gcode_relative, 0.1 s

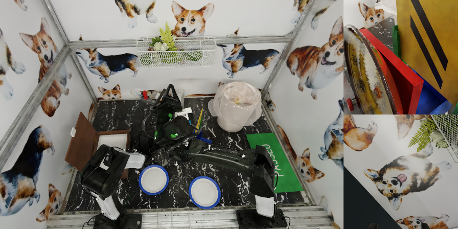R 339 74 462, 97 -10 21, 23 59 -77, 35. L 361 39 140, 56 -79 -24, -82 -57 -4, 17. Camera -128 69 894, 63 -1 -77, -3 -100 -1

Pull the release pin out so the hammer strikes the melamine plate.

T1 G91 G1 X0.0 Y0.0 Z0.0 A0.0 B0.0 C0.0 S35.2
T2 G91 G1 X-4.4 Y6.7 Z1.3 A0.3 B0.3 C0.1 S17.6
